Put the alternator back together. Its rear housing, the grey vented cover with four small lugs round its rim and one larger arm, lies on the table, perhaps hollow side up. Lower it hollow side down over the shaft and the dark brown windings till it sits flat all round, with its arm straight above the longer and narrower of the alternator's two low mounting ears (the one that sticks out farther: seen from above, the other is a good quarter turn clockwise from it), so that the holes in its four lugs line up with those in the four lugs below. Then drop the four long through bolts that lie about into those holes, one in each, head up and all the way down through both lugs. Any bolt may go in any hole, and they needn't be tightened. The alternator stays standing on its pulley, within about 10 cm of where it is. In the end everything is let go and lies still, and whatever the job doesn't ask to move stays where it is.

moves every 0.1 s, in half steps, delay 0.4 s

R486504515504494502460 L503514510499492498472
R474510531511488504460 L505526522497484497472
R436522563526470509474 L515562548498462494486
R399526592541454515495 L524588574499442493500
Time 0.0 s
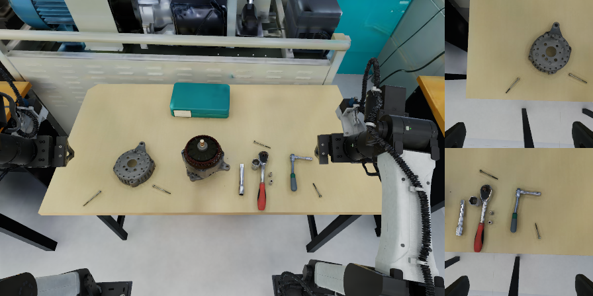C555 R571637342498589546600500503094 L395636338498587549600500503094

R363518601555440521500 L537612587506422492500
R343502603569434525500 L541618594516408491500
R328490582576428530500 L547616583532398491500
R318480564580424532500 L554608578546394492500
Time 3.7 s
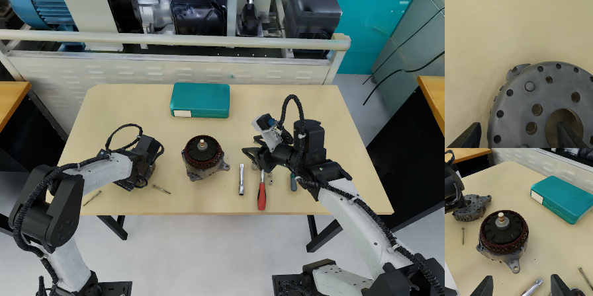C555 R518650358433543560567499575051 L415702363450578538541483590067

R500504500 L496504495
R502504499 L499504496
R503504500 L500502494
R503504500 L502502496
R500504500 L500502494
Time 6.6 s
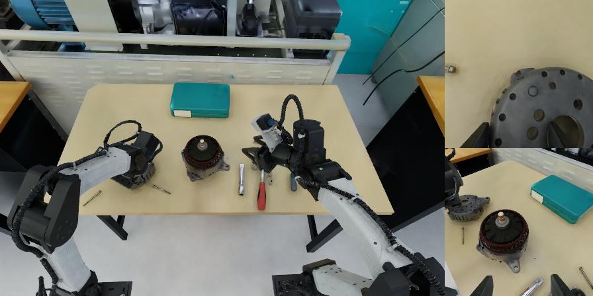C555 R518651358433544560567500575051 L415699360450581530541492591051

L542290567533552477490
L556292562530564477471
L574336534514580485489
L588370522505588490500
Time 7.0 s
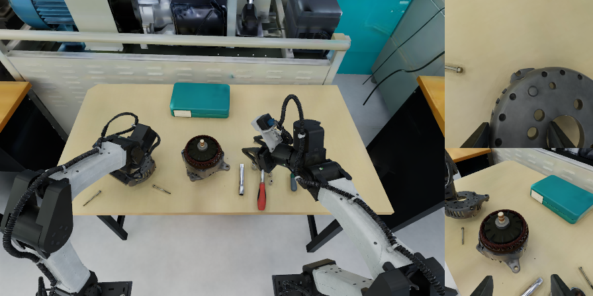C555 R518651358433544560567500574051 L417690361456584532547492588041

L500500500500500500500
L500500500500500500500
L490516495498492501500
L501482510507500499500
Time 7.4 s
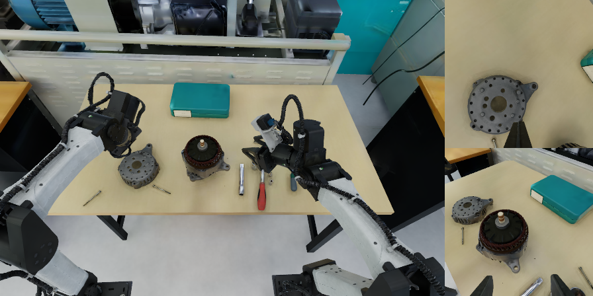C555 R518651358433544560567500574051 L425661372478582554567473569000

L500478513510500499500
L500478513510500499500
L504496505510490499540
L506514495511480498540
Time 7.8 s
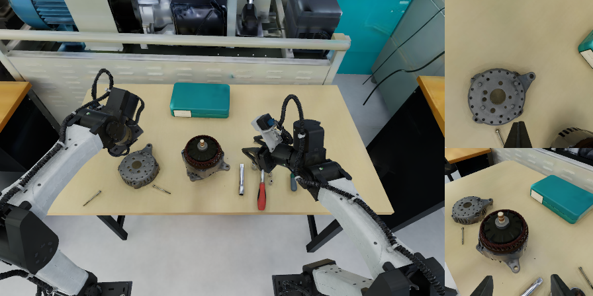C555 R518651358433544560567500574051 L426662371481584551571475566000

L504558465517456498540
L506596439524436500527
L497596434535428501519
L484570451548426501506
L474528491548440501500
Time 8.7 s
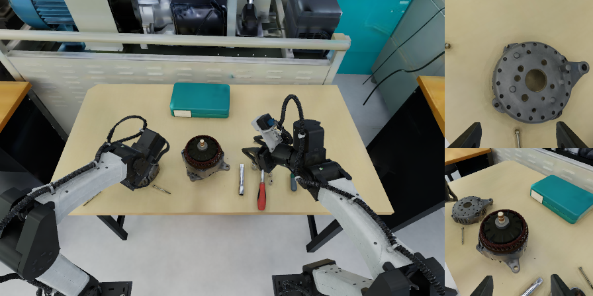C555 R518651358433544560567500574051 L428685356464583543552480583066

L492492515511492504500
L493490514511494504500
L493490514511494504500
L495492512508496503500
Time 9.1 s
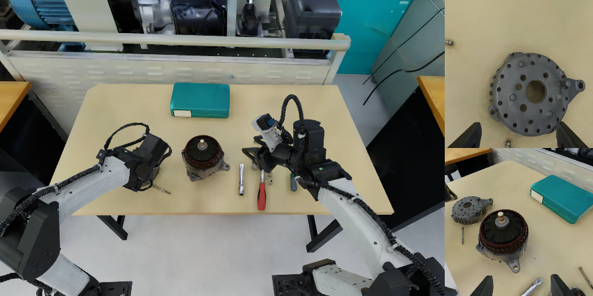C555 R518651358433544560567500574051 L426687357457578546539469587066

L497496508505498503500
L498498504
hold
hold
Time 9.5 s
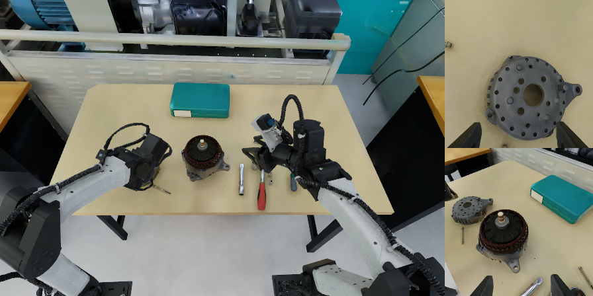C555 R518651358433544560567500574051 L425686358455576548537467587066

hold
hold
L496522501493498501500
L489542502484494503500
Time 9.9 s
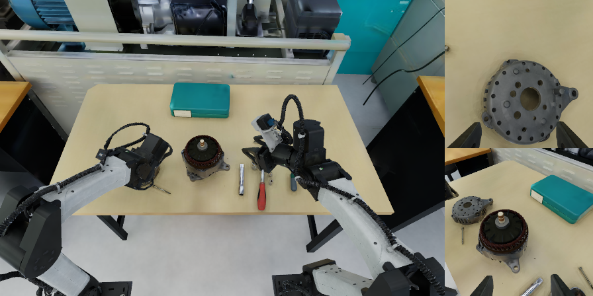C555 R518651358433544560567500574051 L425686359454574549537466586066

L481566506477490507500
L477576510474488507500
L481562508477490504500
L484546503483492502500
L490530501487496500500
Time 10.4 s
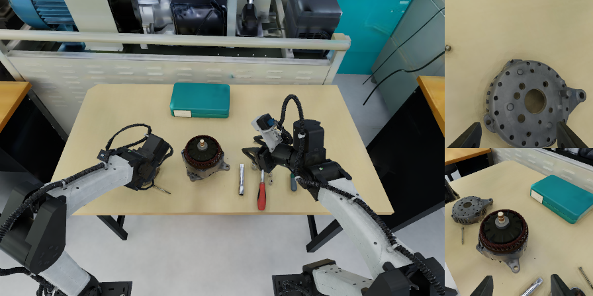C555 R518651358433544560567500574051 L424690359452575545536470588066

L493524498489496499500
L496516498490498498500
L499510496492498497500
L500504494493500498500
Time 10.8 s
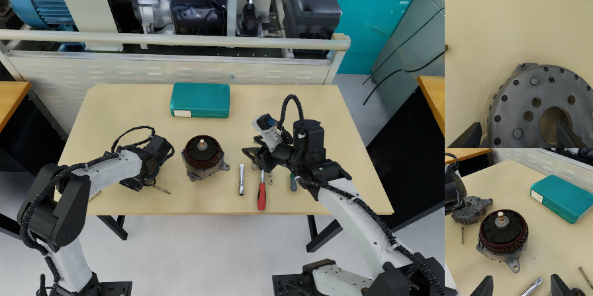C555 R518651358433544560567500574051 L420700361446577535532480593066

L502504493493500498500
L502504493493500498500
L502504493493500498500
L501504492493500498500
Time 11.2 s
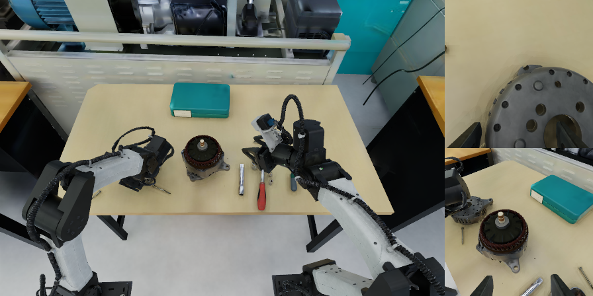C555 R518651358433544560567500574051 L419702362445577533531482593066

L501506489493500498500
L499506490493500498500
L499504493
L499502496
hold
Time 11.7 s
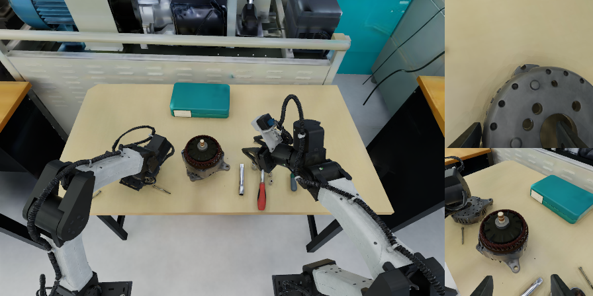C555 R518651358433544560567500574051 L420702362446577533531482593066

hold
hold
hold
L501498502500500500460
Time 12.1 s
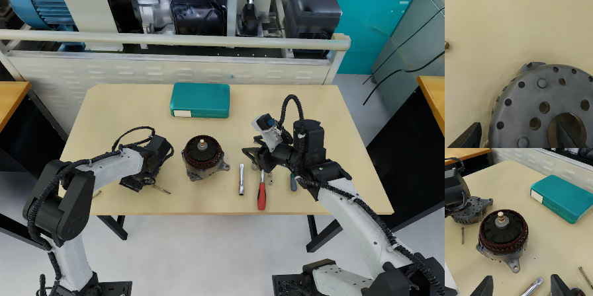C555 R518651358433544560567500574051 L420703361446578531531484594066

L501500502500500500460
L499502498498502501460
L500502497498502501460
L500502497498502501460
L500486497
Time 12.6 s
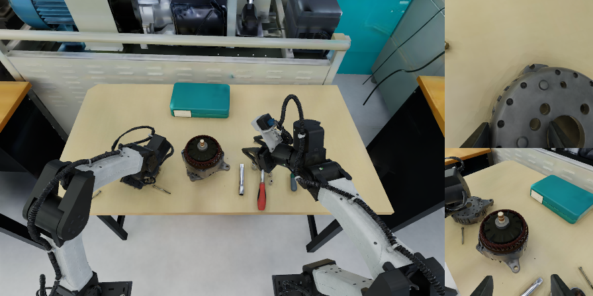C555 R518651358433544560567500574051 L420702361446578531530483594052

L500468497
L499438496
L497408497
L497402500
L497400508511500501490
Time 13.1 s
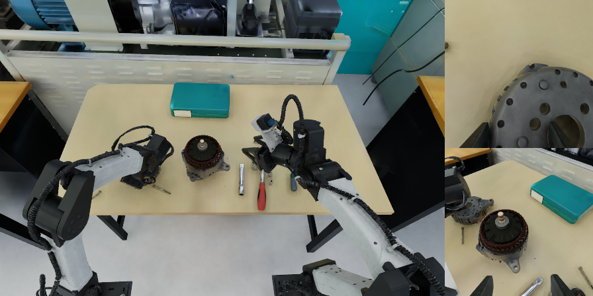C555 R518651358433544560567500574051 L420702361446578531530484594052

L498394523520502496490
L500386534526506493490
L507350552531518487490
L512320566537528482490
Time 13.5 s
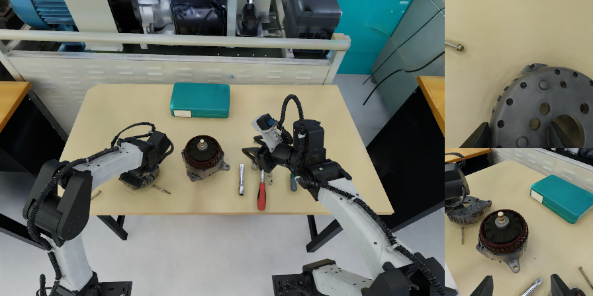C555 R518651358433544560567500574051 L420698359446581524531493595052

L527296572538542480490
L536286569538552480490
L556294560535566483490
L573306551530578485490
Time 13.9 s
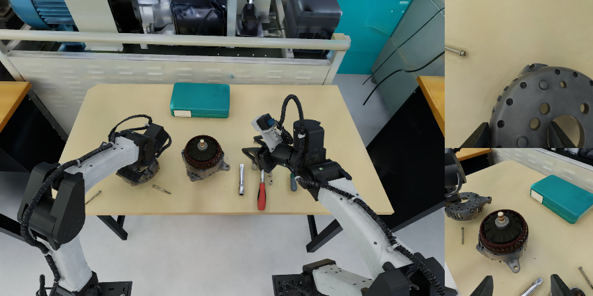C555 R518651358433544560567500574051 L421691361451583526536492593052

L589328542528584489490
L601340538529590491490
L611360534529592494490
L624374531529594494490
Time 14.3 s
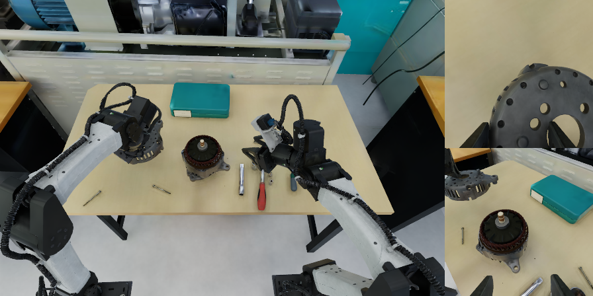C555 R518651358433544560567500574051 L427669370467585542556482581052

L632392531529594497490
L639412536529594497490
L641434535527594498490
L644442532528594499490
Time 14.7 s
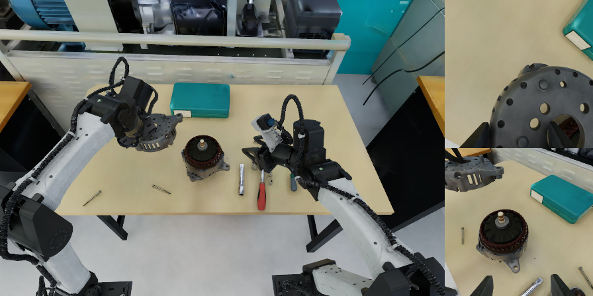C555 R518651358433544560567500574051 L438655373489586550583481552052

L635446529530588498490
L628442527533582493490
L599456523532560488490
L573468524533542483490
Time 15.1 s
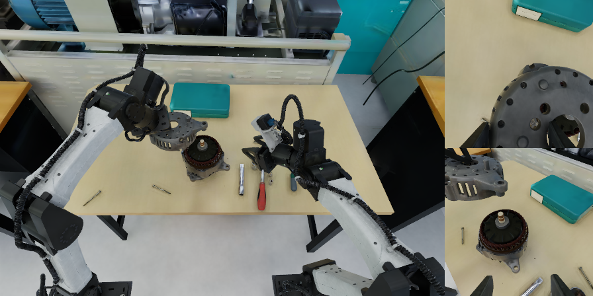C555 R518651358433544560567500574051 L455651375508586550598484511052

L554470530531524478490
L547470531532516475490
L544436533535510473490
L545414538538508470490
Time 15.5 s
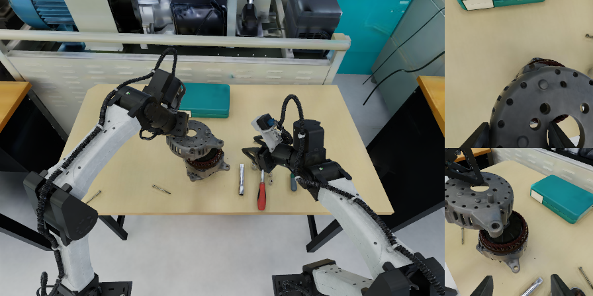C555 R518651358433544560567500574051 L467656374520588543597490477052

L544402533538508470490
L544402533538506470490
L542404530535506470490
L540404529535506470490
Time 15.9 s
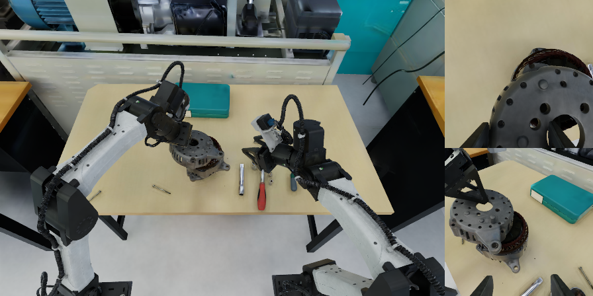C555 R518651358433544560567500574051 L468666374520590539595492472052

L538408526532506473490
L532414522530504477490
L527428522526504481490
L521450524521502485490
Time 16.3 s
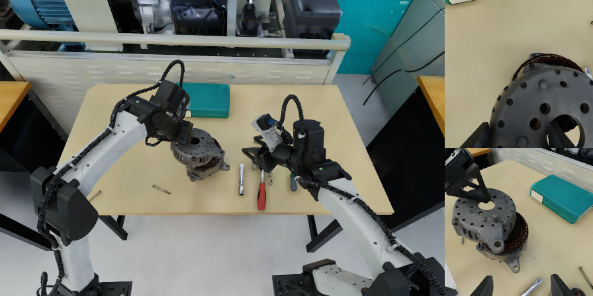C555 R518651358433544560567500574051 L469665375522588541595490471052

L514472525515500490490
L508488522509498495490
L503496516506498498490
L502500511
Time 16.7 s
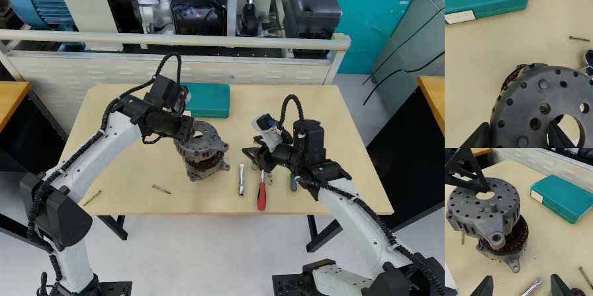C555 R518651358433544560567500574051 L472656375530583548593485467052

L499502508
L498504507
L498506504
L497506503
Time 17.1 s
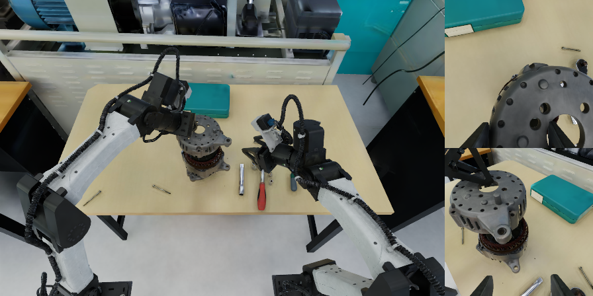C555 R518651358433544560567500574051 L474653377533579552593484466052

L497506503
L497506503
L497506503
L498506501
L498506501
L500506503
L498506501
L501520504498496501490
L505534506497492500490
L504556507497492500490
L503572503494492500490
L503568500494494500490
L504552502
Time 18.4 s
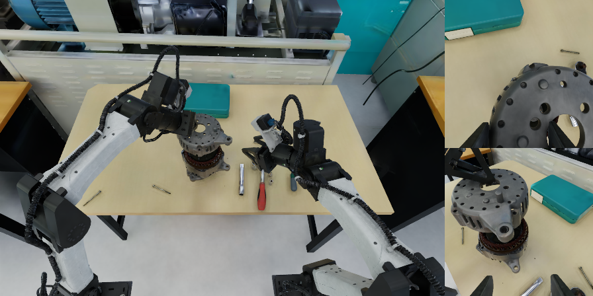C555 R518651358433544560567500574051 L474653378533578553593484466052

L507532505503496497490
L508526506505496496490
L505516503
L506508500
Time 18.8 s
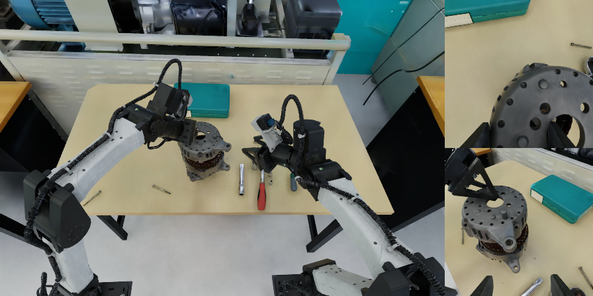C555 R518651358433544560567500574051 L473664378531581551594484469052

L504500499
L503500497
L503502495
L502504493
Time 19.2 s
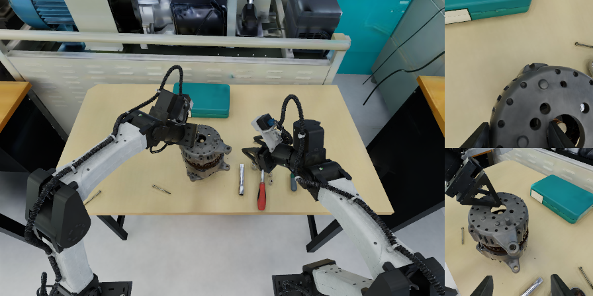C555 R518651358433544560567500574051 L474668379531580552594484469052

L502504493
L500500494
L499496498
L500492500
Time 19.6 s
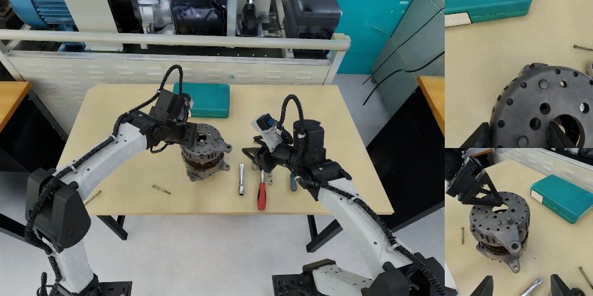C555 R518651358433544560567500574051 L474668380531579553594483470052

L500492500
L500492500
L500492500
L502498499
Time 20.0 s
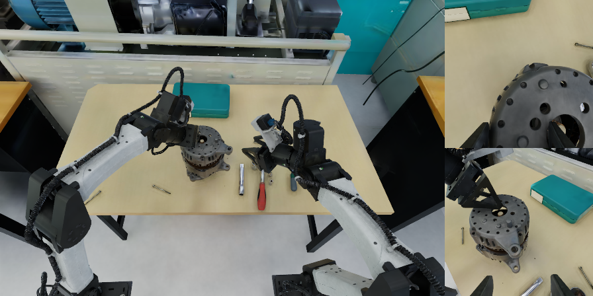C555 R518651358433544560567500574051 L474669379531580552594483470052

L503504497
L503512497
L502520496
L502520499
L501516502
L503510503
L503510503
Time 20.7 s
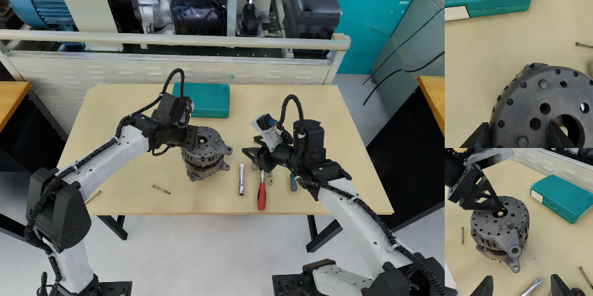C555 R518651358433544560567500574051 L475670379531580552594483471052

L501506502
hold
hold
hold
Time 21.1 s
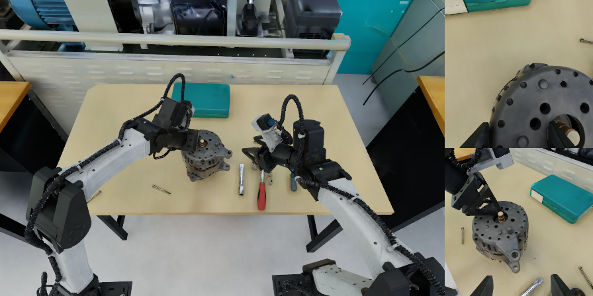C555 R518651358433544560567500574051 L475674378530580552594483471052

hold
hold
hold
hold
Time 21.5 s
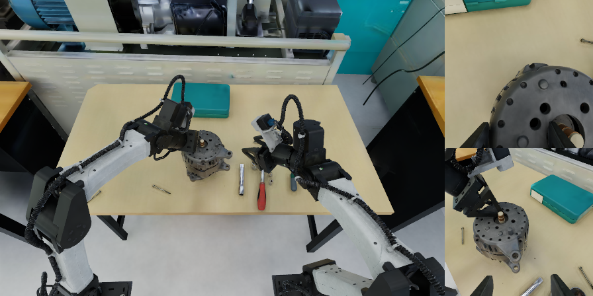C555 R518651358433544560567500574051 L475675379531580552594483471052

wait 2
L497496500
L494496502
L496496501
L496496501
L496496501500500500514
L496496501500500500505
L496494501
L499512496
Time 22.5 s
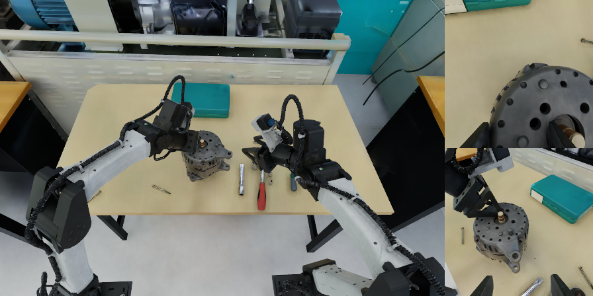C555 R518651358433544560567500574051 L475675379531580552594483471052

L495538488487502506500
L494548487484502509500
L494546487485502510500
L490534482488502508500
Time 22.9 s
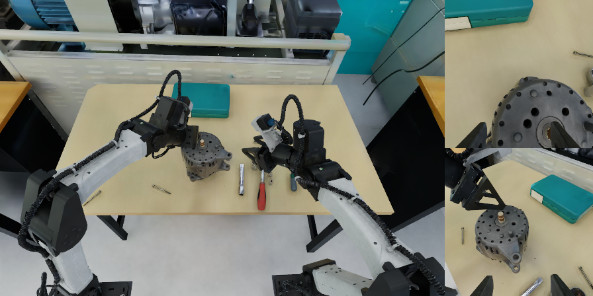C555 R518651358433544560567500574051 L475669380533575558594482470056

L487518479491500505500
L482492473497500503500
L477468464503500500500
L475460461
